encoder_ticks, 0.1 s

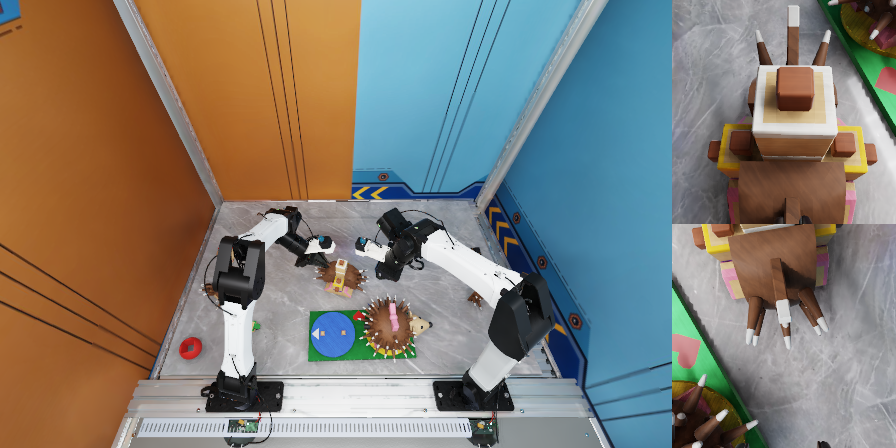R joints 33 98 84 -60 -8 -30, 302 -77 153, 15 26 -95, 90 -44 2, 30. L joints -12 125 96 -66 50 97, 365 94 97, -21 -74 -63, -96 28 -1, 7. Camera -124 56 884, 65 0 -76, 0 -100 -1
2421,3168,3009,1366,1952,1704,30,1914,3475,3146,1296,2622,3149,7

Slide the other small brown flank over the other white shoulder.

2421,3168,3009,1366,1952,1704,30,1908,3479,3143,1304,2616,3150,30
